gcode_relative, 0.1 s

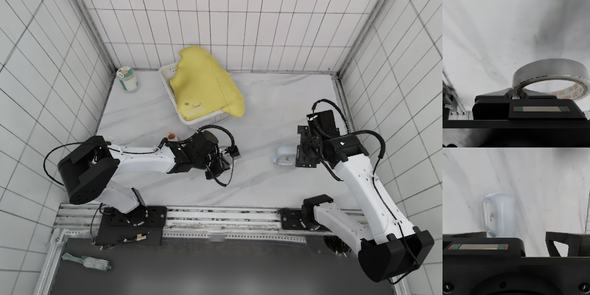R 213 -256 177, 52 7 -85, 85 -3 52, 85. L 173 -8 85, 19 -66 -73, 97 24 4, 12. Camera -200 3 887, 49 1 -87, 2 -100 0

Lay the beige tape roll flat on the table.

T1 G91 G1 X0.0 Y0.0 Z0.0 A0.0 B0.0 C0.0 S85.4
T2 G91 G1 X-4.5 Y8.3 Z-15.4 A2.6 B1.7 C0.6 S0.0
